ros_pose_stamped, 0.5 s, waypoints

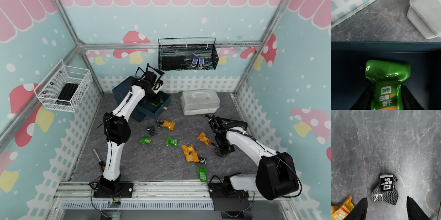R 207 -319 88, 8 -40 -91, -98 -21 1, 58. L 491 91 182, 38 -26 -89, -54 -84 1, 43. Camera -136 30 859, 63 0 -78, 0 -100 0
right_pose: {position: {x: 0.2067, y: -0.3188, z: 0.0881}, orientation: {x: 0.760, y: -0.615, z: 0.160, w: 0.134}}
right_gripper: {position: 0.0576}
left_pose: {position: {x: 0.4905, y: 0.0911, z: 0.1822}, orientation: {x: 0.932, y: -0.274, z: 0.226, w: 0.072}}
left_gripper: {position: 0.0430}

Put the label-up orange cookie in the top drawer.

right_pose: {position: {x: 0.2065, y: -0.3189, z: 0.0881}, orientation: {x: 0.760, y: -0.615, z: 0.161, w: 0.134}}
right_gripper: {position: 0.0581}
left_pose: {position: {x: 0.4909, y: 0.0902, z: 0.1919}, orientation: {x: 0.928, y: -0.276, z: 0.238, w: 0.074}}
left_gripper: {position: 0.0442}
